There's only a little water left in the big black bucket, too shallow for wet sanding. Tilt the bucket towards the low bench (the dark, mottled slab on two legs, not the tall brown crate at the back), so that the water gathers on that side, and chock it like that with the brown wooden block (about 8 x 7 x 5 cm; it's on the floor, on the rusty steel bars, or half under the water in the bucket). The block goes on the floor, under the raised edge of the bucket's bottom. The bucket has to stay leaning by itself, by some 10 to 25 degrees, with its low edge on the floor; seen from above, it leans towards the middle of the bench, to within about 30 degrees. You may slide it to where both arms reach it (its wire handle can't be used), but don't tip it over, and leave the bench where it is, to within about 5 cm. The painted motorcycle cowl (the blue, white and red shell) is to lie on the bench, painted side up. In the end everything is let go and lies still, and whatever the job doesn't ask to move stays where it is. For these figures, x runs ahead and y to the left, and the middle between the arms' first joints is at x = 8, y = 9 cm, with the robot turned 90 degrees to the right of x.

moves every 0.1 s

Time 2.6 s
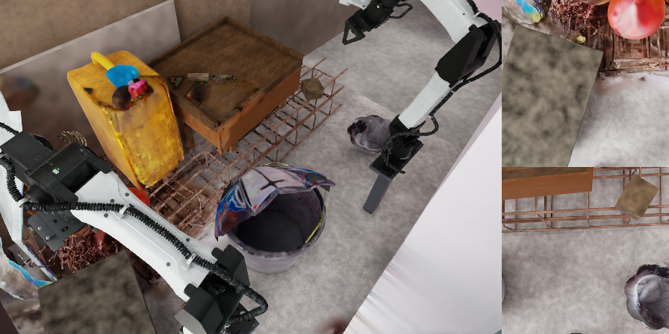C551 R582644495467589531569500572094 L425644335467589531568499573094

L504505509497504501500
L508509518495508501500
L513515528492512502495
L514520531489513503495
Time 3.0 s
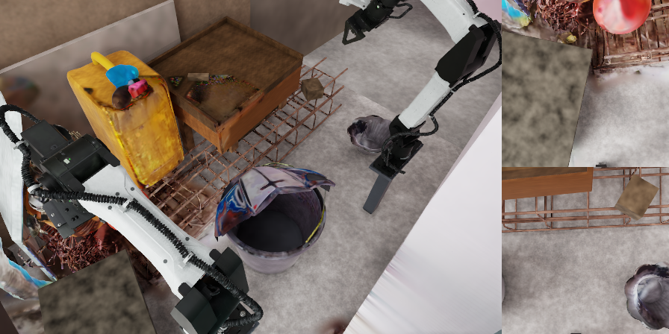C551 R582644495467589531569500572094 L430646342471590531577502564091

L510519527489510504500
L510518526490509506500
L511517526490509508500
L511516523491508508500
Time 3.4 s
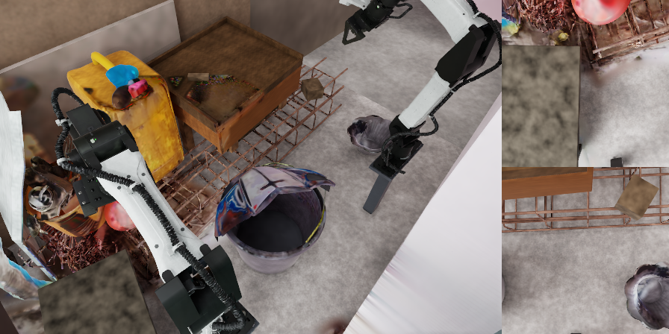C551 R582644495467589531569500572094 L437652352472592526586512550090

L513516525492508509494
L514517525492508510494
L513516523493508510500
L516516524493509510500
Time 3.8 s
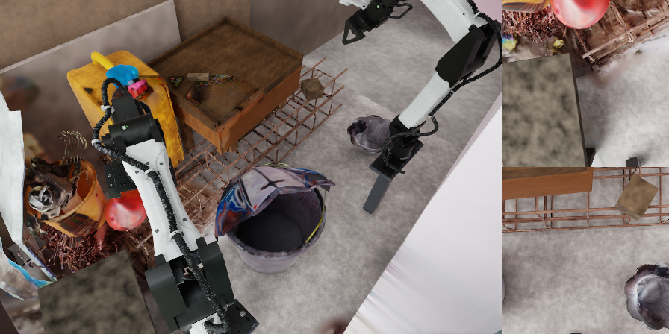C551 R582644495467589531569500572094 L445657361470592524591521535084

L517515523493509511500
L516514522494508511500
L520515522495508512494
L520515521496508513494
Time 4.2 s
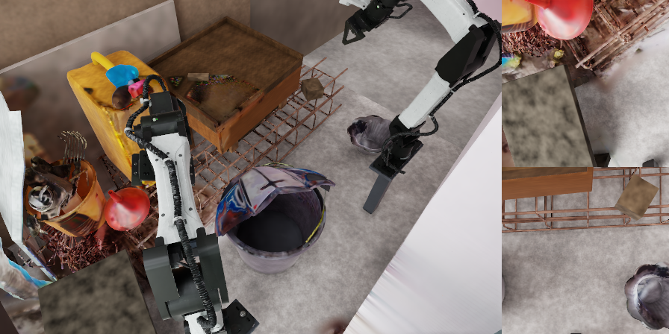C551 R582644495467589531569500572094 L453661369465591523593531519080

L520514520496508513500
L522514520497508513500
L523514520498508514500
L523513518498508514500
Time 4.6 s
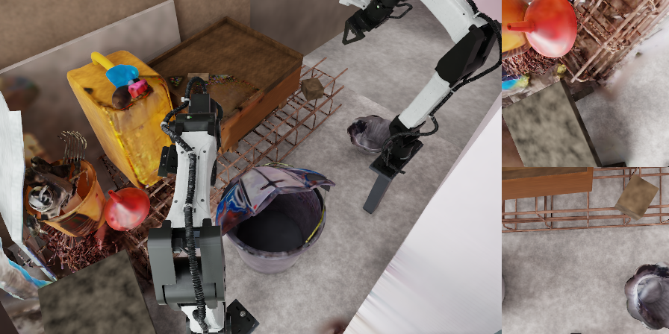C551 R582644495467589531569500572094 L464666376460588526591541504079

L525513517499509514494
L525513517500509515494
L526513515501508514500
L527514515502508515500
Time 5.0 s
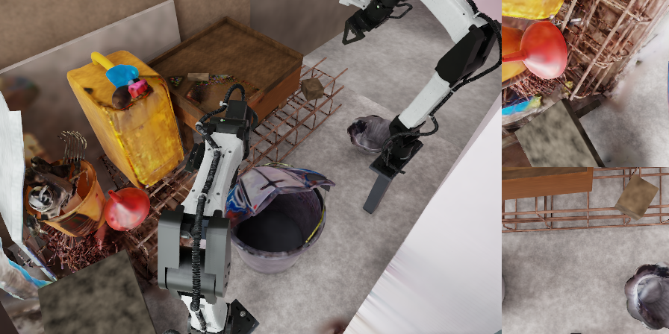C551 R582644495467589531569500572094 L476670381455584531586550490074

L528514514503508515500
L528513513503508515500
L529513511504508515494
L529513510505508515494
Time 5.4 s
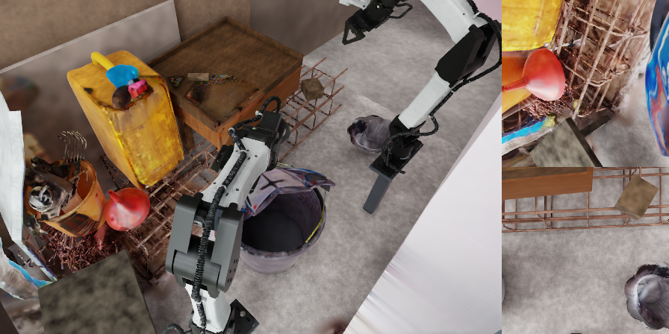C551 R582644495467589531569500572094 L489675385451578539577560479069

L530513509506508515500
L531513508507508514500
L531514507508508514500
L532514505508509514500
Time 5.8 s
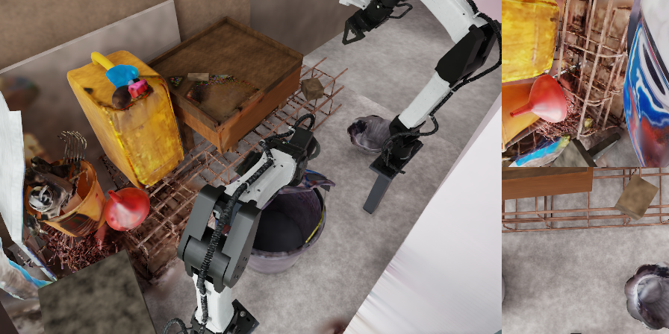C551 R582644495467589531569500572094 L503681386449571549567568471068

L518509505507505511500
L518510504508504511495
L521511503509505512495
L528516501510507514500
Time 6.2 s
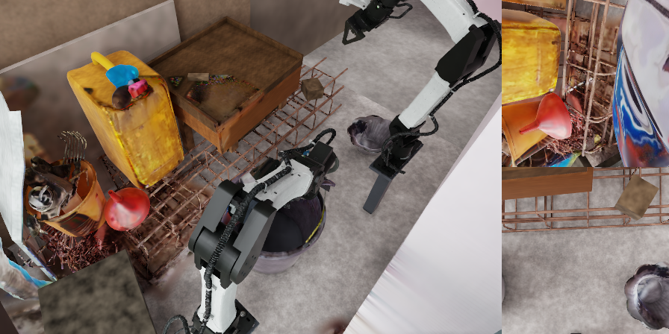C551 R582644495467589531569500572094 L512685387449564557558575468064

L522513500508506511500
L519514500509505511500
L519515501511504511500
L522520500512505512500
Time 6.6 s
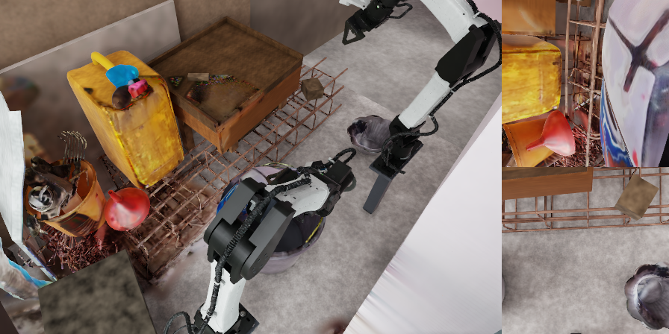C551 R582644495467589531569500572094 L521691386450556565549581468064

L520518498510505511500
L512516500511503509500
L506513503511501508500
L503514503510500509500
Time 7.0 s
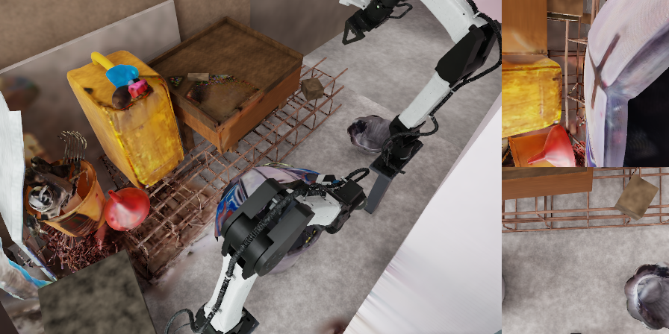C551 R582644495467589531569500572094 L528698385451549572543585471064

L501513502509500509500
L501510500508501508500
L500507499507501507500
L500505500506500507500
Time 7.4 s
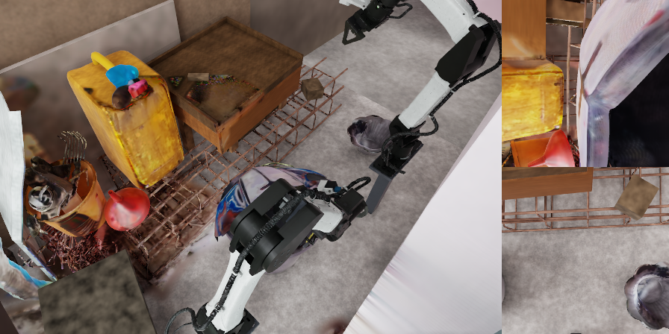C551 R582644495467589531569500572094 L530703385451545575541588474064

L498503500505500507500
L496504500505499507500
L495505500505499507500
L494508499504499508500
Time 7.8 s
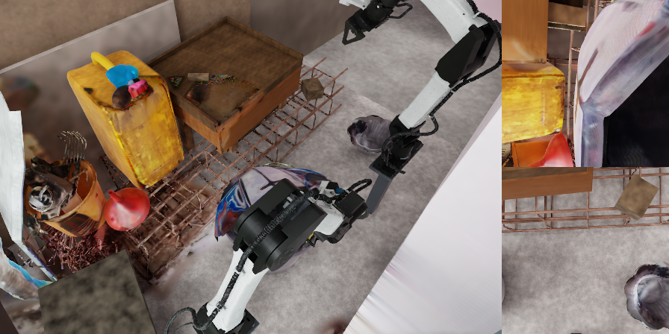C551 R582644495467589531569500572094 L530704386451542576540589477064

L494507498503499508500
L494503498503499508500
L494500498503499507500
L494499498502499506500
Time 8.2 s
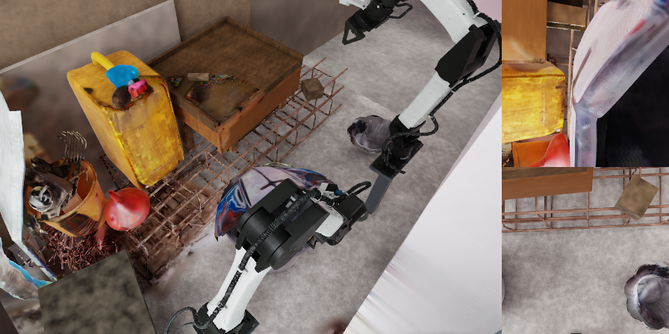C551 R582644495467589531569500572094 L530706386450541577539589478064

L494499498502499507500
L494500498502499507500
L494500498501500506500
L495500498500500504500
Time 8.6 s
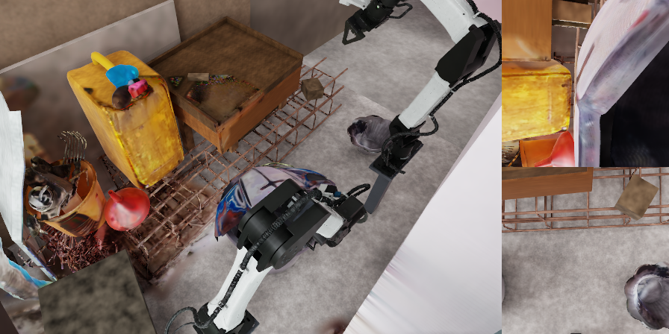C551 R582644495467589531569500572094 L529706386448538577535591479064

L498499499
L500498501
hold
hold
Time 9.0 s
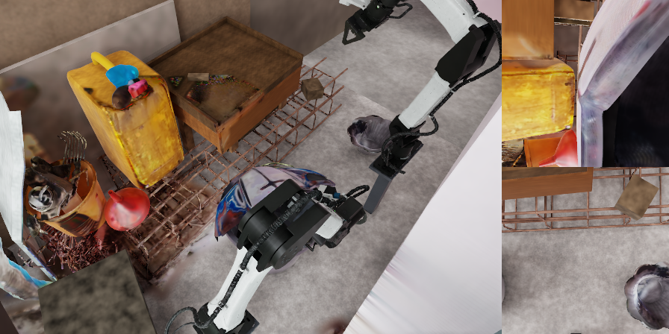C551 R582644495467589531569500572094 L529706386448537577534592479064

hold
L497501507
L493504514
L488507520
L482511525
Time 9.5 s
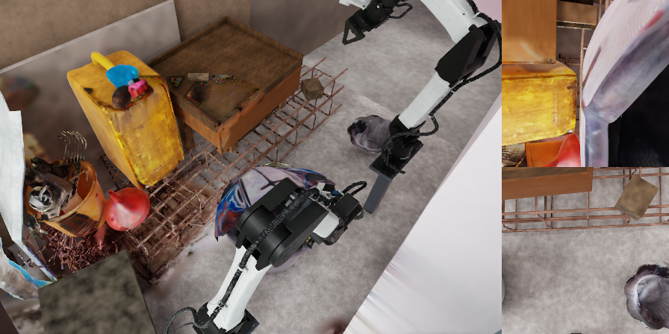C551 R582644495467589531569500572094 L527706389447536577533592480064

L483513526500500498500
L488514526500502497500
L493514524499503497500
L495512522499503496500
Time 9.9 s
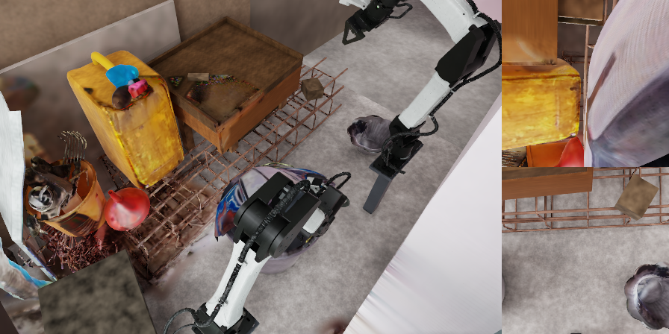C551 R582644495467589531569500572094 L521709395445534576531593481064

L497510518499503496500
L498510515499503496500
L498510513499503496500
L498511512499503496500
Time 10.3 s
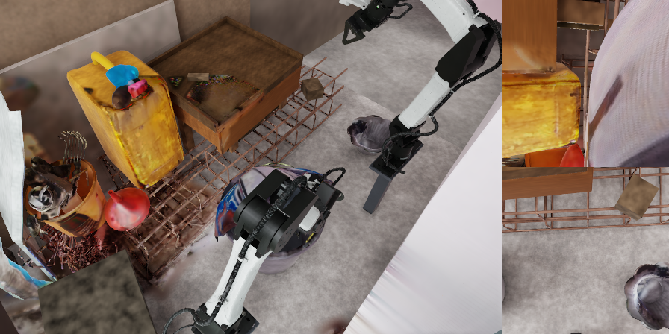C551 R582644495467589531569500572094 L519710399446534577531593481064

L497510511499502496500
L498510510499502496500
L498509510499502496500
L498509510499503496500
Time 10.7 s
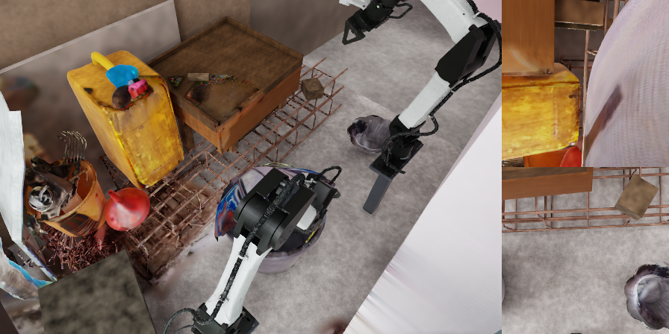C551 R582644495467589531569500572094 L518711401446534577531593481064

L499507509499502496500
L500507507499502496500
L502506505499502496500
L502506505499503495500
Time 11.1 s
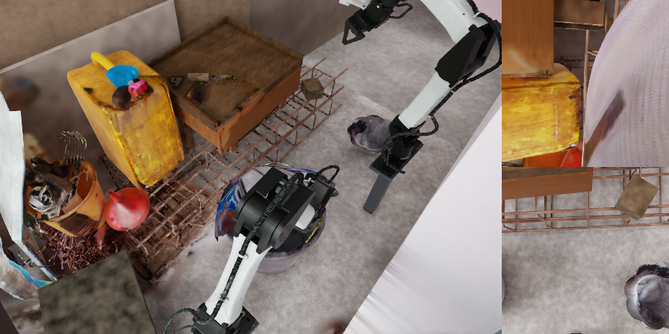C551 R582644495467589531569500572094 L517712402446534577531593481064

L502506505499502495500
L502505505499502495500
L501505503499502496500
L502503502500501497500
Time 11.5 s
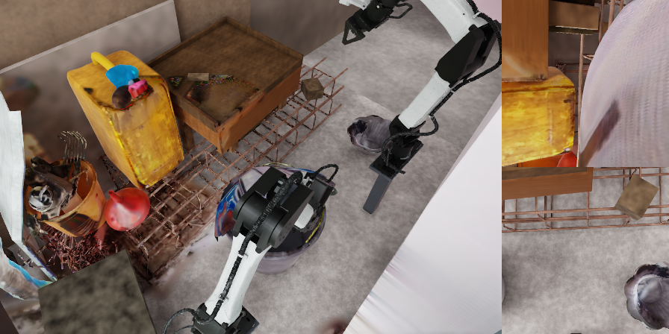C551 R582644495467589531569500572094 L518713403448536577534592479064

L501502501
hold
hold
hold
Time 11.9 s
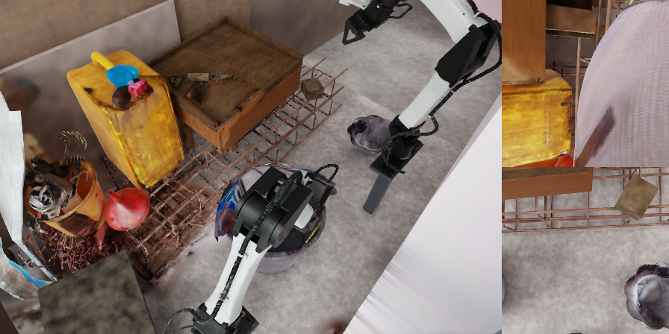C551 R582644495467589531569500572094 L518713403449537578535591479064

hold
L499500499500500500460
L499500499500500500460
L500500500500500500460
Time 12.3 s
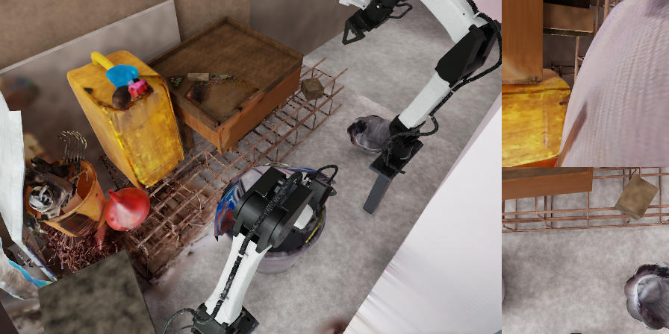C551 R582644495467589531569500572094 L518713403449537578534592479023

L500498501501499500476
L501501500500500499479
L501502500499501499479
L502502500499501499479
L502493500
L502485500
L501473500
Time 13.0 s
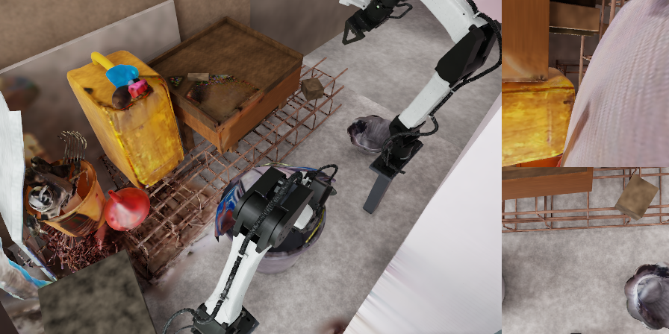C551 R582644495467589531569500572094 L517713403448536578534592480022

L501460499
L499448494
L497437491503499499490
L495435489507497499490
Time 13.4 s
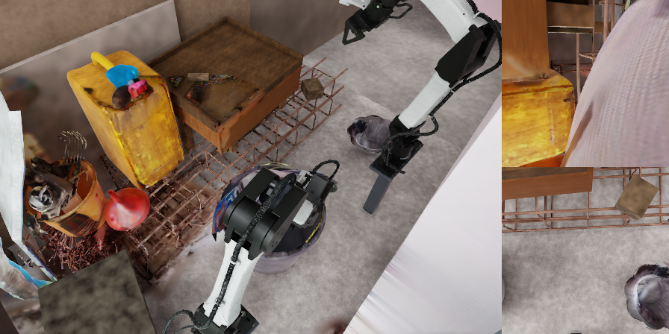C551 R582644495467589531569500572094 L517706401451542576534590472022

L494440485508497499490
L494456488507497501490
L495468491506497502490
L497473495506497502490
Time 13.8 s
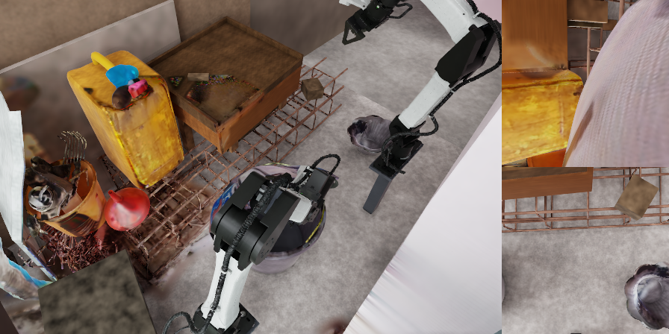C551 R582644495467589531569500572094 L516700398450543576535590472022

L498472497507497501490
L499471498508497501490
L499470498509497501490
L499471499509497500490
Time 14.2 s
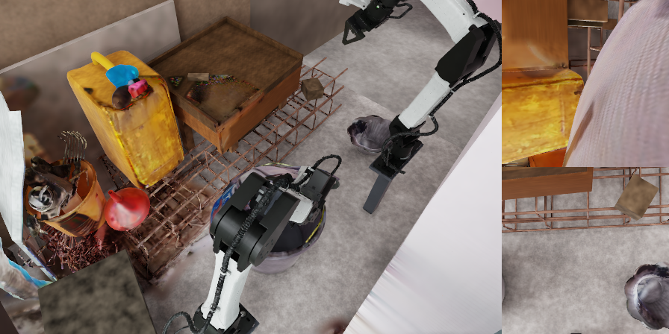C551 R582644495467589531569500572094 L516698397451542576535590473021

L497475500508497501490
L495484500505497501490
L496494500502498502490
hold
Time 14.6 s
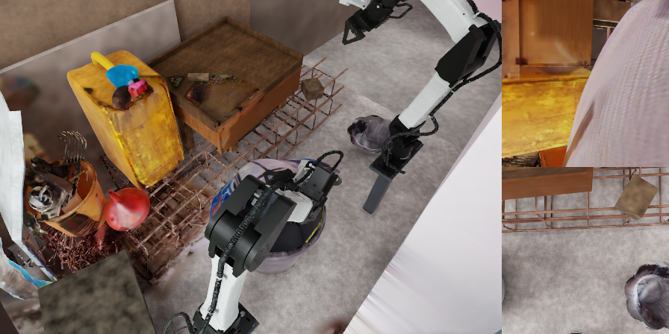C551 R582644495467589531569500572094 L515693397448537577535591479021

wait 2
L501502501
L501502501
L501502501
L501502501
L501502501
L501502501
L501502501
L501502501
L501502501
L501501501
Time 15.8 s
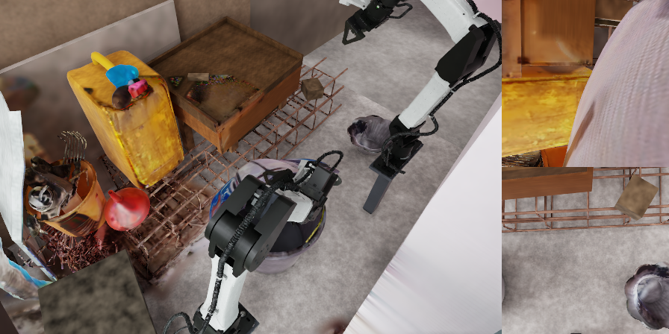C551 R582644495467589531569500572094 L515693397448537577534592479021

L501502501
L501502501
L491500500500498499490
L481499499501496500490
L467497497501493500490
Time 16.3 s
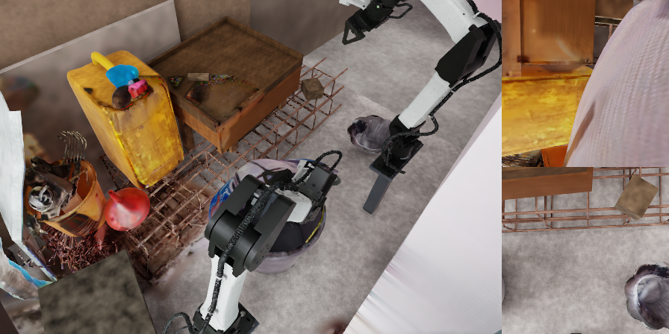C551 R582644495467589531569500572094 L513694397447537576534592479021

L455495495501490500490
L453489495503489500490
L454484494505489499490
L455483492505489499490
